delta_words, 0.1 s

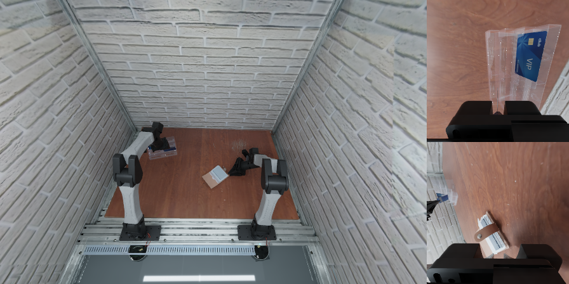R 134 894 448, -75 65 14, 62 76 -20, 19. L -283 832 610, -4 96 27, -23 -27 94, 0. Camera 935, 2 78 62, 100 -2 0

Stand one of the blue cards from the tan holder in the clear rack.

R open 1 L left 8 ccw 1 tipleft 2 close 1
